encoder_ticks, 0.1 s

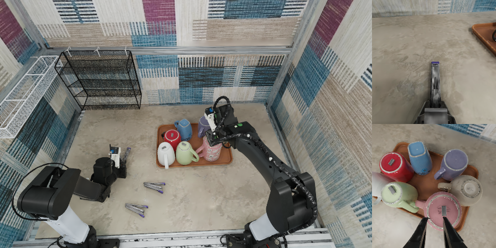R joints 17 86 73 -40 -3 -4, 381 -176 185, 54 23 -81, 38 -93 -1, 23. L joints -9 98 19 47 1 0, 363 246 22, 83 -14 -53, -16 -99 1, 16. Camera -123 -58 883, 64 -1 -77, -3 -100 -2
2245,3032,2878,1597,2017,2006,23,1951,3161,2263,2585,2056,2045,16

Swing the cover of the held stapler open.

2238,3063,2879,1581,2039,2018,22,1955,3214,2252,2716,2043,2044,0
